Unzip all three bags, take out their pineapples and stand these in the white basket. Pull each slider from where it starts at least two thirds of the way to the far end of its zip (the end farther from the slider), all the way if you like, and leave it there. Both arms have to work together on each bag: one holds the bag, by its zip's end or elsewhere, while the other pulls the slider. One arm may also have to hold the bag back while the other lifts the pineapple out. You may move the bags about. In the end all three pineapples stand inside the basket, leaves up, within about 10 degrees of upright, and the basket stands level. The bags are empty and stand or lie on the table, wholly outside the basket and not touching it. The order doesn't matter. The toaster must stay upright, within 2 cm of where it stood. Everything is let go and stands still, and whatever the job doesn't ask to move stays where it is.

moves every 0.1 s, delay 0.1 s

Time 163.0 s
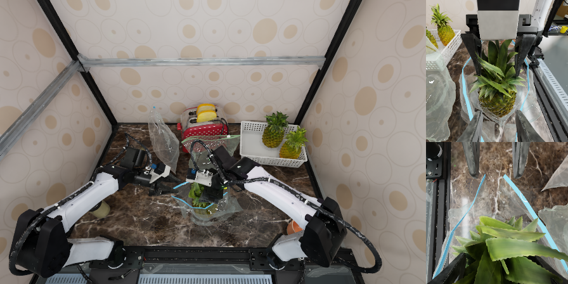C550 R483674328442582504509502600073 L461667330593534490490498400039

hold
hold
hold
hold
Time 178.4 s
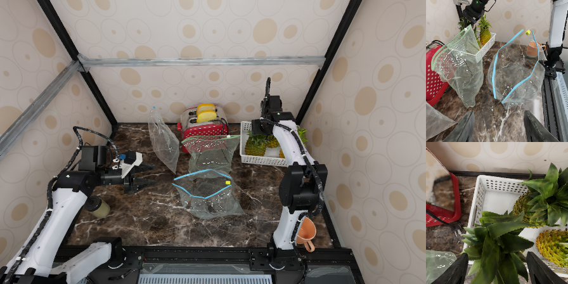C550 R552662399499581559600499503068 L443647332591535523525499403058

R517451459508505500500
R516471469504505500500
R512485481501504500500
R506497491
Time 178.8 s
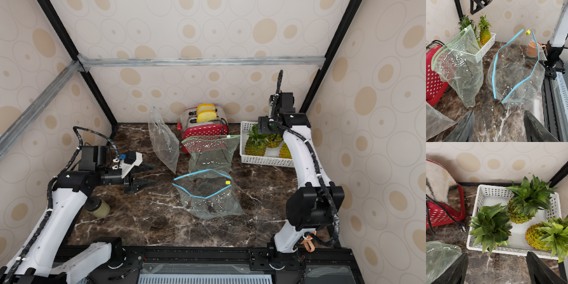C550 R555647390501575566600499500068 L443647332591535523525499403058

R504502493498502500500
R503501494
R503501494
R503498495
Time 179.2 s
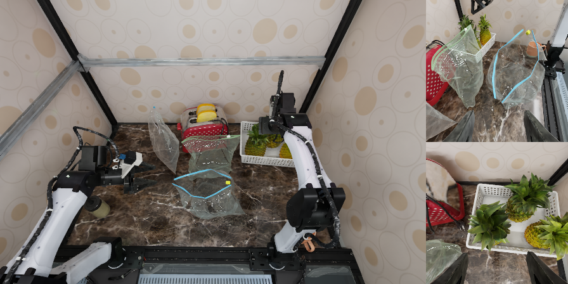C550 R555647389501576565600499500068 L443647332591535523525499403058

R503497496
R502496497
R501496498
R500496498
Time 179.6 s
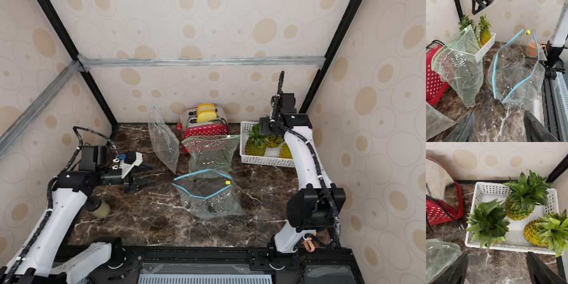C550 R556648388502576565600499498068 L443647332591535523525499403058

R500498499
hold
hold
hold
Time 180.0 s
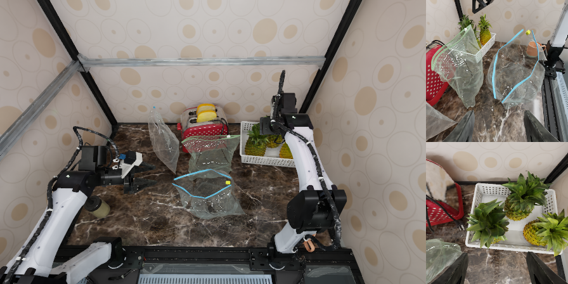C550 R556647388502576565600499498068 L443647332591535523525499403058

hold
hold
hold
hold
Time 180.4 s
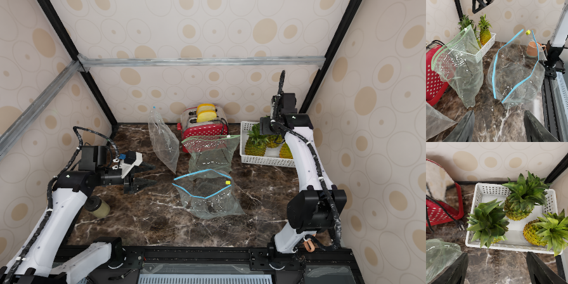C550 R556647388502576565600499498068 L443647332591535523525499403058

hold
hold
hold
hold
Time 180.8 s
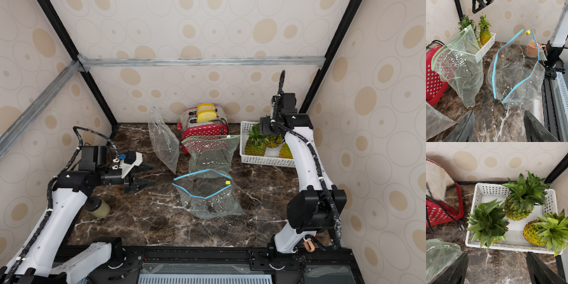C550 R556647388502576565600499498068 L443647332591535523525499403058

hold
hold
hold
hold
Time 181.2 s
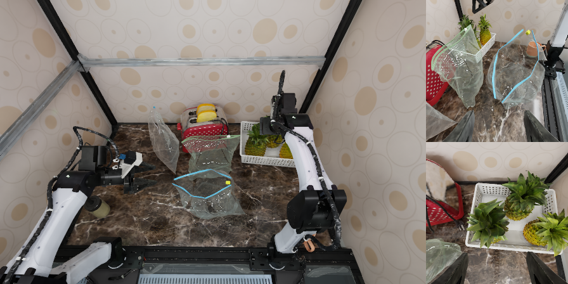C550 R556647388502576565600499498068 L443647332591535523525499403058

done
